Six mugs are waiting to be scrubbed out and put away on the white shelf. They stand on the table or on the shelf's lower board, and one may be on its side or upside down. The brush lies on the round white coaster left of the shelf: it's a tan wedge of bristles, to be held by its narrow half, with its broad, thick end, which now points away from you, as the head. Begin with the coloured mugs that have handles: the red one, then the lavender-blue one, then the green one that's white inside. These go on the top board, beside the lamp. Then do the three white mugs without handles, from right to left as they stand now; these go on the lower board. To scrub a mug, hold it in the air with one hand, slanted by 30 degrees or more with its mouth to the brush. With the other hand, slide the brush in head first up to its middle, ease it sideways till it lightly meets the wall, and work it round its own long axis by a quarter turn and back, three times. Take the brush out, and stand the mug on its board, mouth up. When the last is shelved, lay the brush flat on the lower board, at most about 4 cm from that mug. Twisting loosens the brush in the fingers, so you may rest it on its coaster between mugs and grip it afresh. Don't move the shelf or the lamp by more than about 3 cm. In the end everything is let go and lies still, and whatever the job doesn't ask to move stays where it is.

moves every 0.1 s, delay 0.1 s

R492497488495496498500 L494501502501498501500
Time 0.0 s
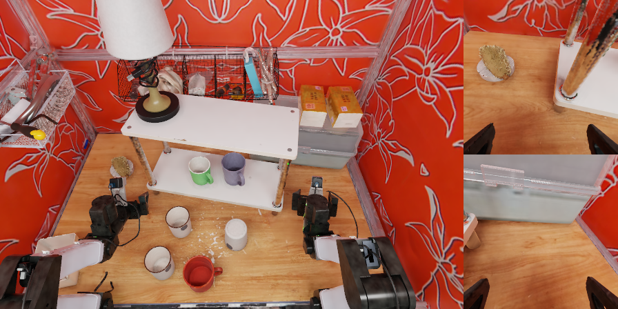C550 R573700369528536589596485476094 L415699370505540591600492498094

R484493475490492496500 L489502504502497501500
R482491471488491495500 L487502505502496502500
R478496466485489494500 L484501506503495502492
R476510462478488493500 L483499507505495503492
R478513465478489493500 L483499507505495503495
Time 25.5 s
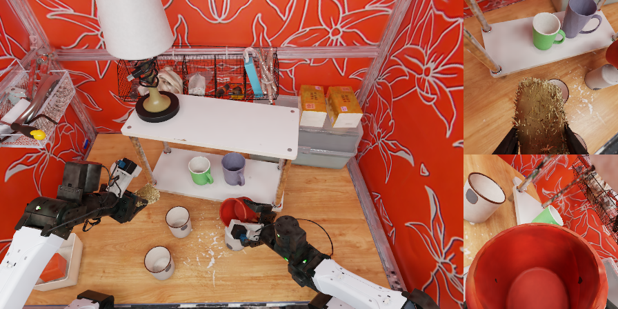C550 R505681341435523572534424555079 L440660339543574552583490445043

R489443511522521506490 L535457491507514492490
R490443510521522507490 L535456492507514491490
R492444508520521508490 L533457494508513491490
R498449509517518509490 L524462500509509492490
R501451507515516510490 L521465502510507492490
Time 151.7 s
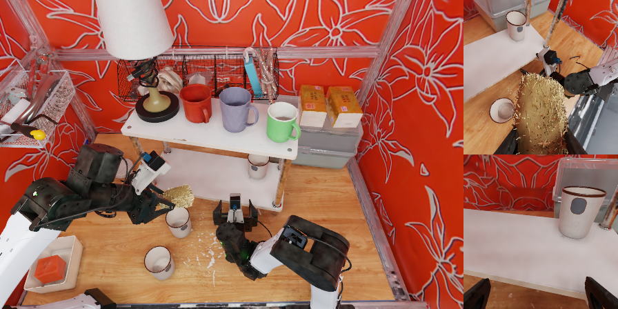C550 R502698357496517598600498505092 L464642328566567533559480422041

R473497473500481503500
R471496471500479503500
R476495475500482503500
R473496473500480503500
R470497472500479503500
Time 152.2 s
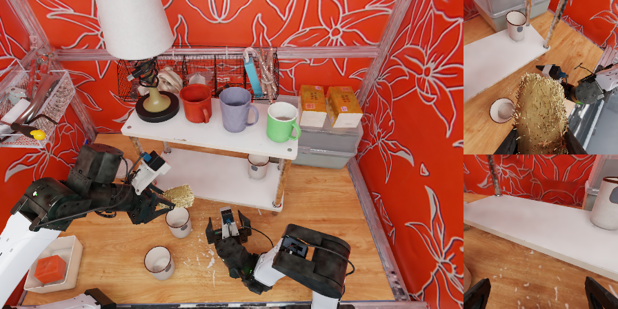C550 R492701346472521594596497529092 L464642328566567533559480422041

R475496476500482503500
R472497475500480502500
R471499475500479502500
R475498478500482502500
R474501479500481502500
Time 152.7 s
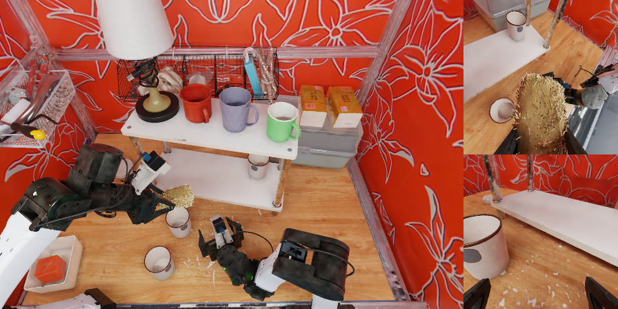C550 R482702338451523584586499550092 L464642328566567533559480422041

R475504483499482501500
R475506483499482500500
R480503487500486501500
R481500492500487502500
R482498496500489503500
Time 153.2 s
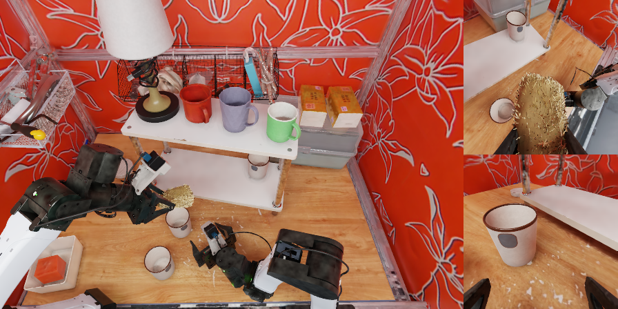C550 R476705334438526574576499565092 L464642328566567533559480422041

R482497498501489503500
R483495500501491503500
R484495500501491503500
R485495500501492503500
R486496501501492503500
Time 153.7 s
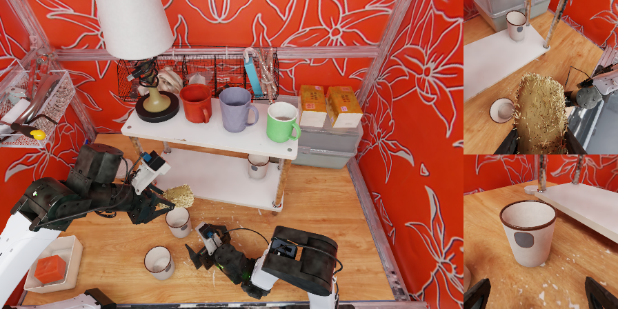C550 R472706334431527567570500571092 L464642328566567533559480422041

R488497501501493503500
R491494500502495503500
R493492500502497503500
R494491500502498503500
R495491500502499504500
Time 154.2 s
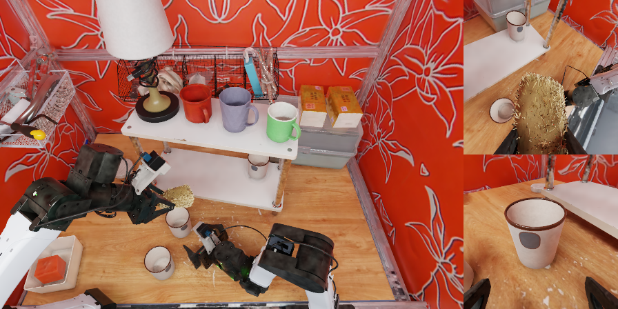C550 R470708334429528564567500574092 L464642328566567533559480422041

R495491501502499504500
R496493501502499503500
R497495500
hold
hold
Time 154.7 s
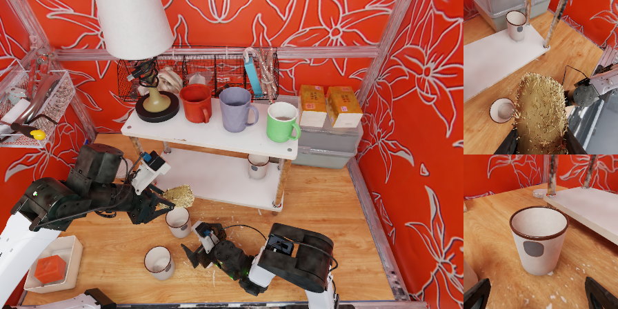C550 R469705334427525564566501575092 L464642328566567533559480422041

hold
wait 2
R491506509501500501500
R481510518502500503500
R475512523503500504500
R475509523504500505500
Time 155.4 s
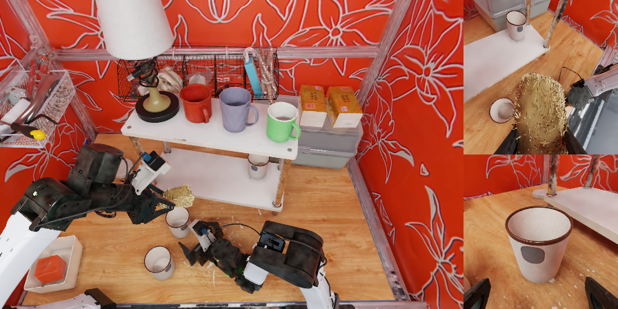C550 R464710339427524564566501575092 L464642328566567533559480422041

R478503518505499505500
R480501516505499505500
R485500513504500504500
R488500511503500503500
R492500508
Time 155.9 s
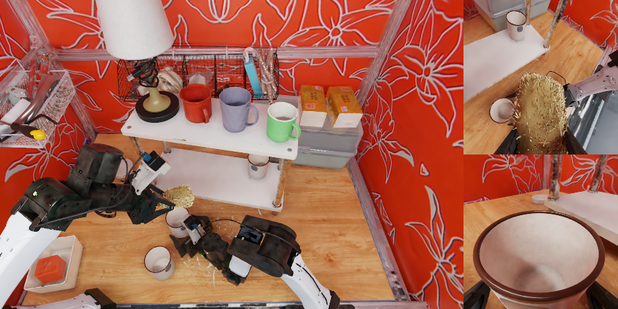C550 R456712346426516565566500575092 L464642328566567533559480422041

R495501506
R498502504
R499503502500500501500
R500502501500500501493
R500502501500500500493
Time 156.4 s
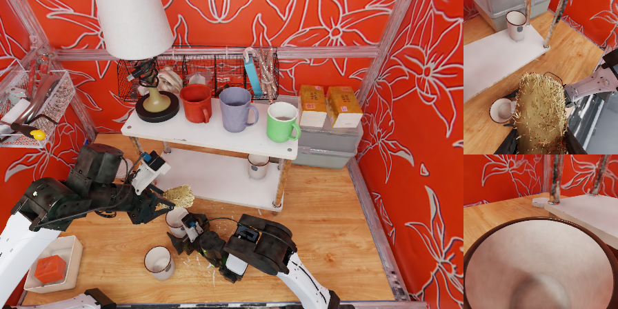C550 R455712347426515565566500575089 L464642328566567533559480422041

R500501501500500500486
R500500501500500500486
R500501501500500500486
R500501500500500500486
R500501500500500500486
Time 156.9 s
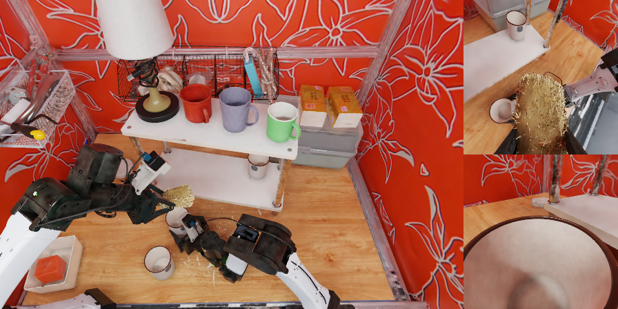C550 R455712347426514566566500575073 L464642328566567533559480422041

R500501500500500500493
R500501500500500500493
R501484499502500498493
R502466499504501497490
R507455498510503492490
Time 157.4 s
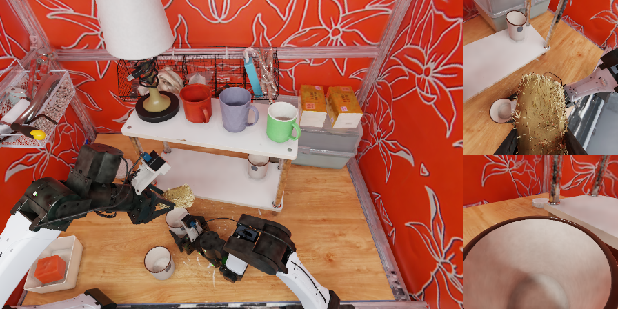C550 R455712347426516565566499575073 L464642328566567533559480422041

R513445497516505490490
R520439497522506490490
R525440496524507489490
R531444494524508488490
R534444494524508487490
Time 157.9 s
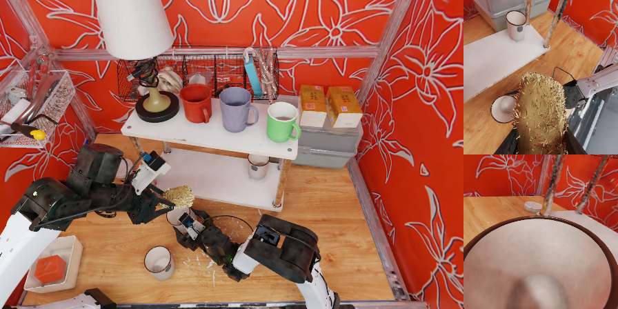C550 R464698346433517572566469568073 L464642328566567533559480422040

R537444494524509488490
R539444495525509488490
R540445495524510488490
R541447495524510487490
R541447496523511487490
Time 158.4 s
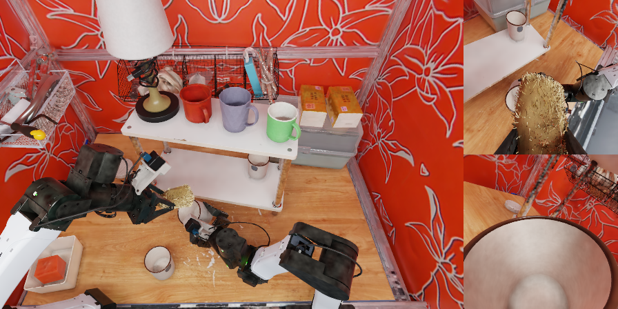C550 R476685344441511580561442553073 L464642328566567533559480422040

R541448496522511487490
R539449498521512486490
R539450500520513485490
R536451503519514485490
R534453504518515484490
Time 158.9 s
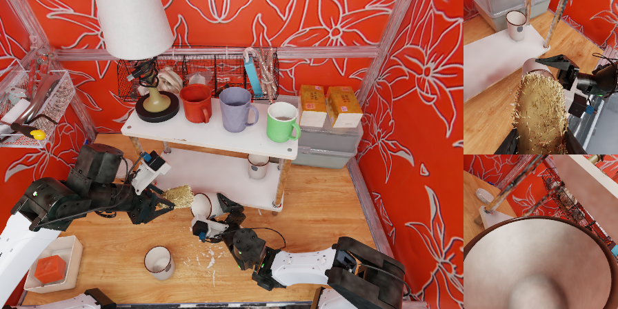C550 R489668344452500588550418528073 L464642328566567533559480422040

R525465504513512489490
R518474503508509494490
R511478502506505500490
R508477501505503504490
R507473500505503507490
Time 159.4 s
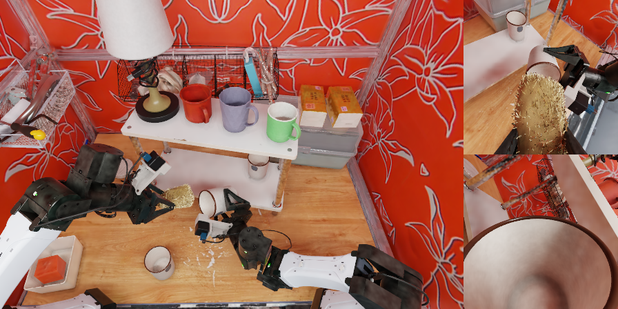C550 R493667345458502591539410520073 L464642328566567533559480422040

R507473500505502508490
R506475500504502508490
R503479500503501507490
R501486500502501505490
R500494500501500503490
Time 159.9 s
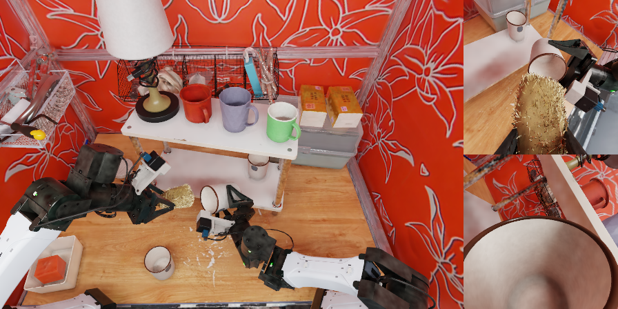C550 R495660345460495592545412515073 L464642328566567533559480422040

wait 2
R499502499
R499502499
R499502500
R499503500
R499503500
R500502500
R500503500
R500503500
R500502500 L513505502500501500490
R500502500 L526509505499503500490
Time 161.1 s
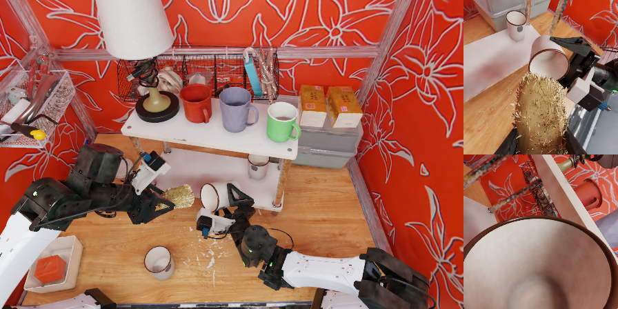C550 R495660345460495592546413515073 L464642328566567533559479422040

R500502500 L533513511499503500490
R500502500 L534515518
R500502500 L529514521
R500502500 L527511521
R500502500 L524509520502498498490
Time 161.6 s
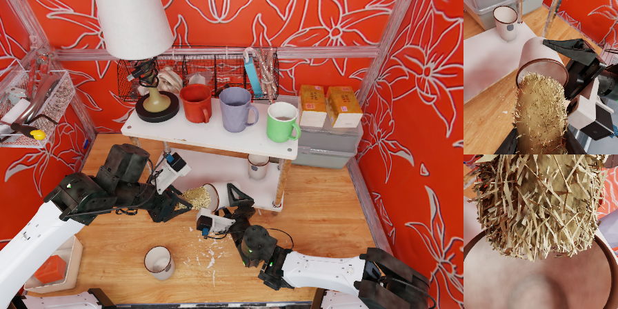C550 R495660345460495592546413515073 L476649332567569528556478420040

R500502500 L523509519502499498490
R500502500 L521510517
R500502500 L521508516
R500502499 L513509513
R500502499 L506510511
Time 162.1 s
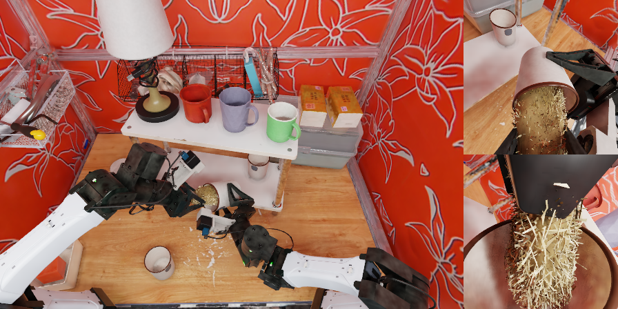C550 R495660345460495592546413515073 L482653336568568528556477420040

R499502499 L501509509
L500506506
L498505506
L497503504485487493490
L497502503468476485490
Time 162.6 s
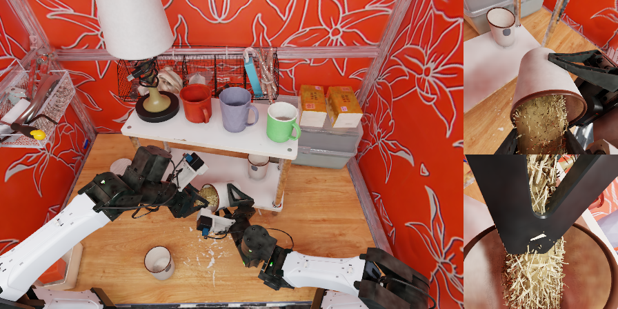C550 R495661345460496592546412515073 L483655337569567527556474421040

L497502503452465479490
L498503502442460476490
L498503502437457474490
L498503503435455474490
R501499501 L498503503433454474490
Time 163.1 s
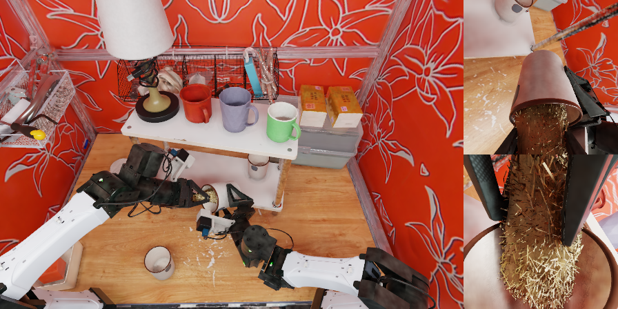C550 R494661345460496591545412516073 L483655336579558517561423483040

R502497501 L497501504432454474490
R502496501 L497502505444462479490
R501496500 L497503506456470484490
R501496500 L497505505488492499490
R501496500 L497507504516510512490
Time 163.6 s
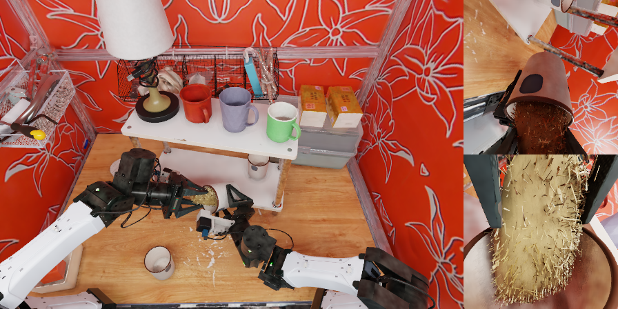C550 R494662345459496591544412516073 L483653336586548519533420550040

R501496500 L497508503539525522490
R501497500 L496508504553533528490
R500498500 L495510504561537532490
L493511506565539534490
L492511507566540535490
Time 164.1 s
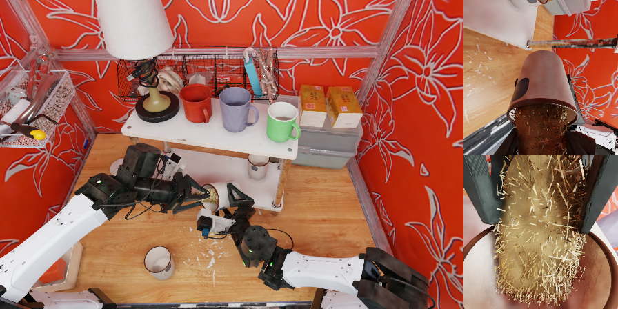C550 R495660345460495592546413515073 L483654336580558518560422484040

L492510508567540535490
L492508508555533529490
L493506508543525523490
L493503507510503508490
L494501505482485495490
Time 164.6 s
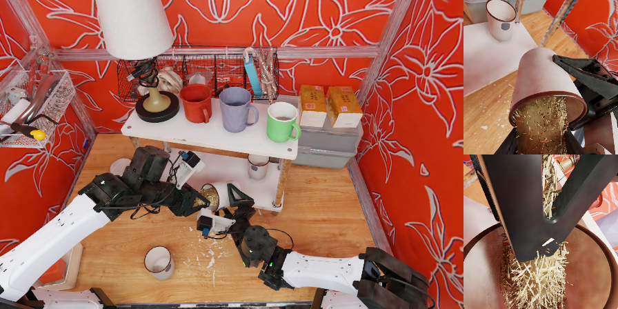C550 R495660345460495592546413515073 L483656336572565525558463428040

L495500504460470485490
L496500504446462479490
L498501503439458476490
L499503504435456474490
L498503504434455474490
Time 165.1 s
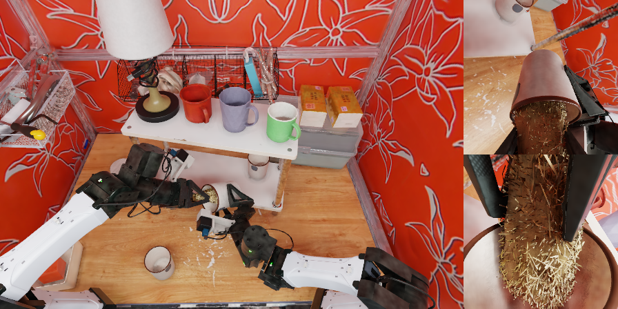C550 R495662345460497592544412516073 L483655336580557517559420492040

R500496500 L497501504433454473490
R501495500 L497501505444462479490
R501495500 L498501506456470484490
R501495500 L498504505488492499490
R501495500 L497507504517510512490
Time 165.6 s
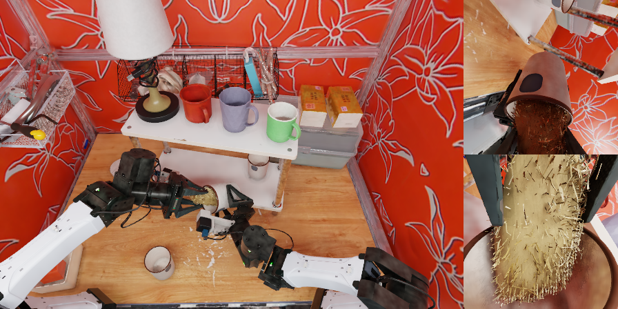C550 R494662345460497591544412516073 L483654336586548519535420548040

R501495500 L496508503540525522490
R501496500 L496508504553534528490
R500498500 L495510504560538532490
L494511505565539534490
L492511506567539534490
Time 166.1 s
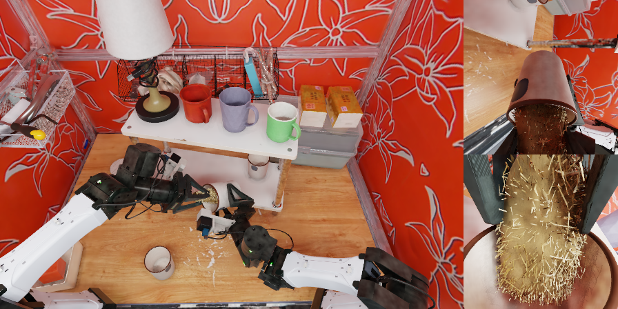C550 R495660345460495592546413515073 L483654336580558517560422484040

L492509508568540535490
L492507509555532529490
L493505508543525524490
L493503507527515516490
L494501507517507511490
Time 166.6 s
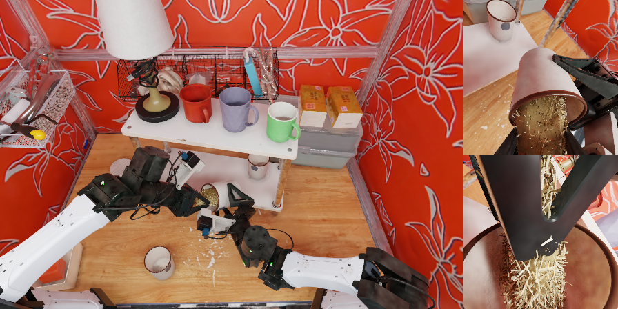C550 R495660345460495592547413515073 L483656336571565526557468424040

L495500506509503507490
L495499506506500505490
L495499506504499504490
L496499506504498504490
L496499505503498503490
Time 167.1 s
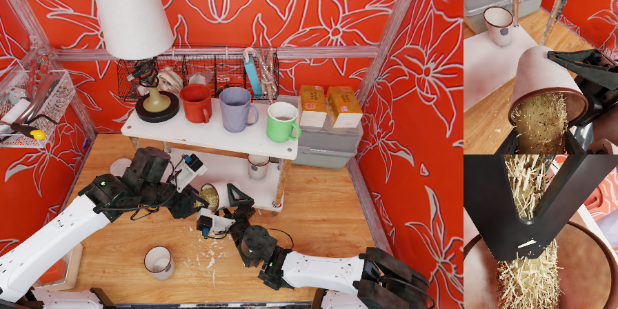C550 R495660345460495592546413515073 L483656337570566527554475420040

L497500505502498503490
L498502503
L498502503
L499502503
L499502503
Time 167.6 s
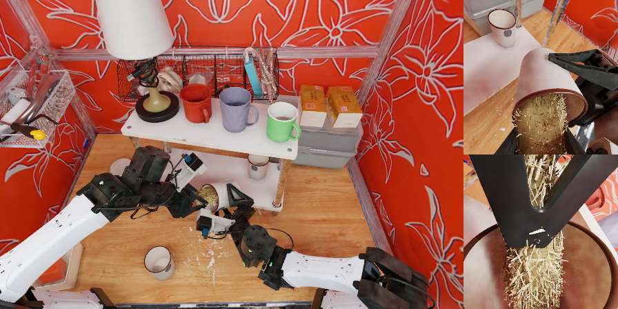C550 R495661345460495592546412516073 L482655337569567528555478420040

L499502503
L499501503
L499501502
L499501502
L499501502
L499501502
L499501502
L500500502
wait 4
L500500501483488492490
L500500500466476484490
L500500500450466477490
L500501500441460473490
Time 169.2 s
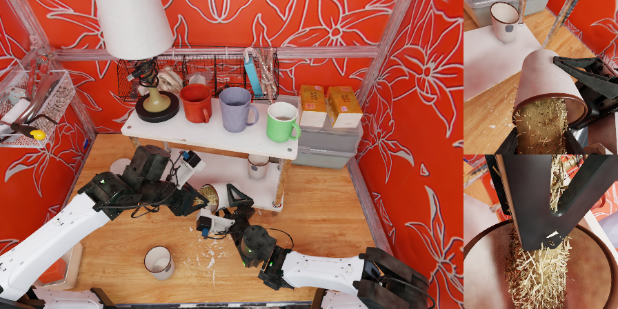C550 R494661345460496592545412516073 L483655337571566525563456436040

L499502500436457471490
L499503500433456471490
L497504500432455471490
R501498500 L496503499430455471490
R501498500 L495505498442463477490
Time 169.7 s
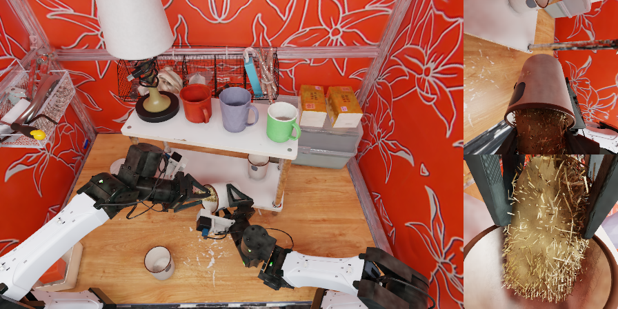C550 R494661345459496591544412516073 L484653338583551520546415526040

R501498500 L496507498453472483490
R502498500 L496509497485494498490
R502498501 L496509496514513511490
R502498501 L495510495537528521490
R502499500 L495511496550536528490
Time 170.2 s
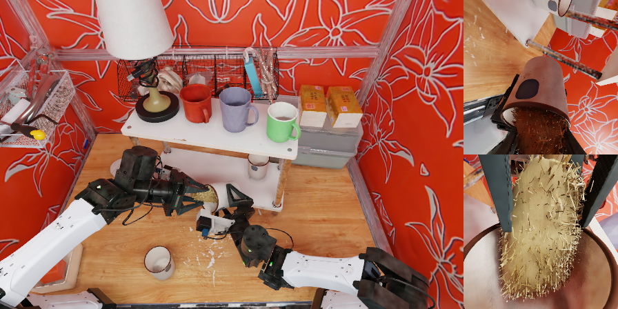C550 R495660345460495592546412515073 L484653338583552519547416527040

L494512497558540531490
R499502499 L492512498563541533490
R498503499 L491511500565542533490
R498503499 L490510502567542534490
R498503499 L491509502554535529490
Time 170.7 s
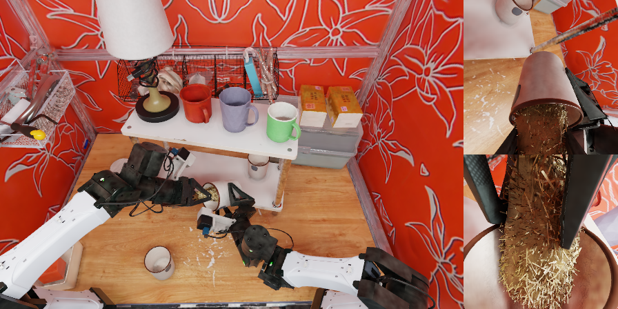C550 R495660345461494592547413514073 L484654337575563522564442450040

R499503499 L492507502542527523490
R499503499 L489499498525516515490
R499503500 L487491494515509510490
R500503500 L480482487508504506490
R501503500 L475476481505502504490
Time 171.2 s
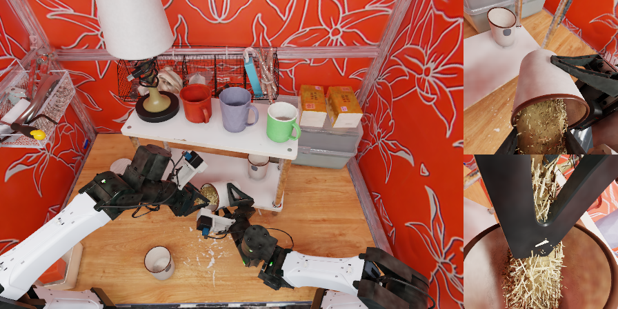C550 R494660345459494591546413515073 L482654337569567528556475421040

R502503501 L468472475503501502490
R502503501 L464469471
R501505501 L471476477
R505512511496502504490 L468479482
R509518520493502510490 L466481483499504499490
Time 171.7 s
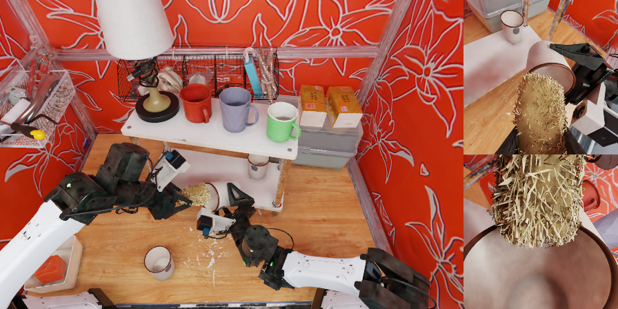C550 R495659345460494591548414515073 L469646334563569536563482424040

R508520522492501511490 L474483477497508497490
R505525530490501514490 L490485472497512495490
R499527533488500517490 L505489469497514493490
R496521526491499515490 L512491471497515493490
R493514530491499517490 L513490474497513492490
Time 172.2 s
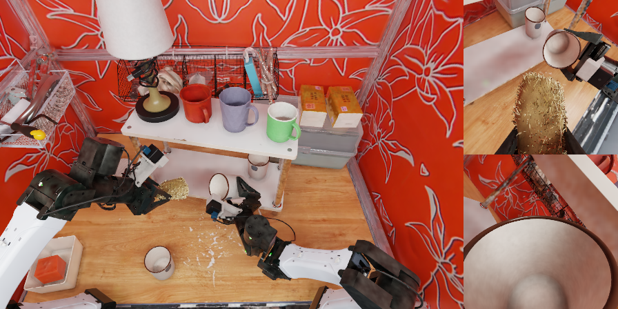C550 R500669357469501595563425522073 L459644334558572538566485427040

R490506534493500521490 L513489475497513491490
R490501532495500519490 L513489476497512491490
R491507534494502519490 L513489478497511491490
R491511535493502520490 L512490482498509492490
R491509533494502517490 L510493488498507494490
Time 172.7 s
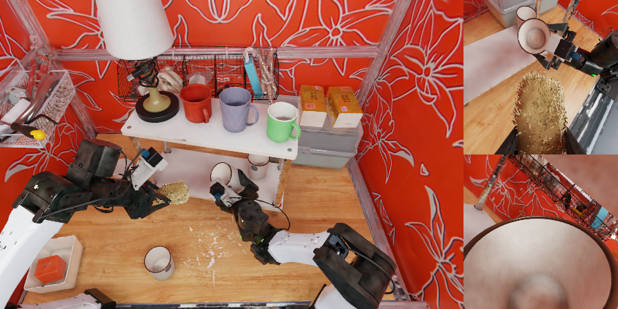C550 R499672370474503596579443523073 L461642330564569534561482423039

R492511536493503518490 L508496492498505496490
R491513537492504520490 L506498494498504497490
R491513533493503517490 L504499497498502498490
R493521535492504517490 L502500499
R494527536490505517490
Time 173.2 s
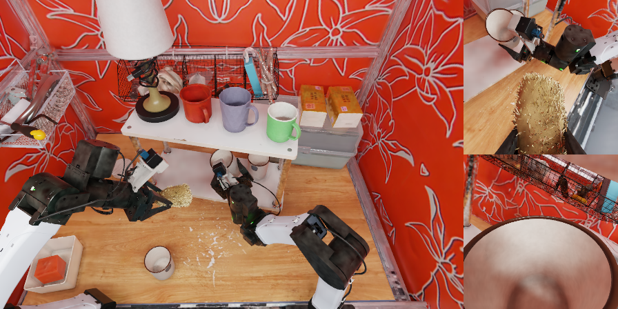C550 R497673381479503598590462521073 L462641328568568530557478421039

R495525531492504514490 L500501501
R496529531491505516490 L500502502
R497532530490506517490 L500502502
R497528526492506514490 L500502502
R501532521491506514490
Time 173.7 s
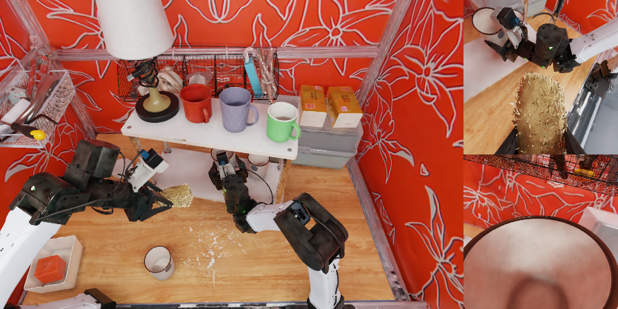C550 R495680392484508598597484517073 L463641328568568529557478421039

R504533515492506513490
R503534515492506513490
R503529513493505510490
R503527510495504506490
R503524507497502502490
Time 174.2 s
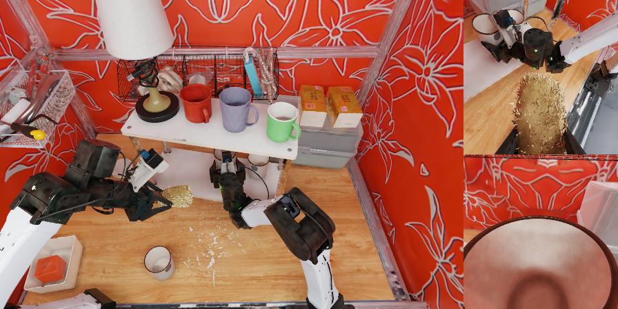C550 R495688395488513598599500512073 L463641328568568529557478421039

R502523507
R502521506
R502519506
R502517505
R502518505
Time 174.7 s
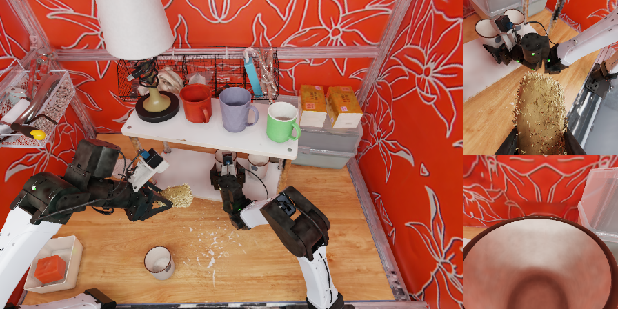C550 R495692396488514598599501512073 L463641329567568530557478421039

R502518504
R503516504
R503514504
R503512504
R503513504
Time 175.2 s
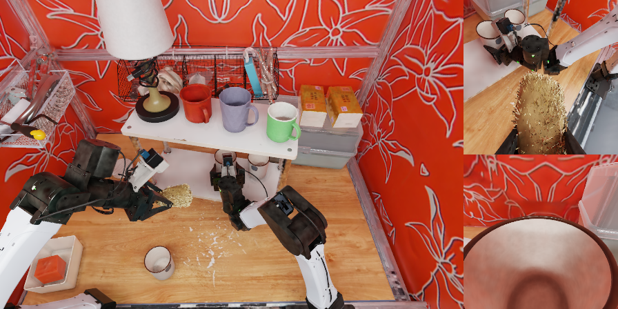C550 R495693396488514598599501512073 L462641329567568530557478421039

R503514504
R503512503
R501507502
R500503501
R500503500
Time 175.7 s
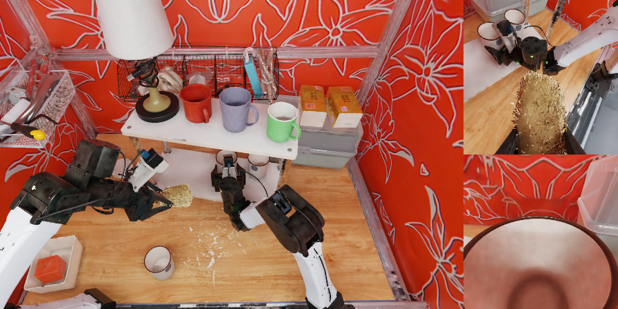C550 R496696397489514598599501511073 L462641329567568530557478421039

R500503500
R500503500
R500503500
R500503500
R500503500
R499503500
R499503500
R500503500
R500502499
R500503499
R500503499499500500520
R500502499499500500520
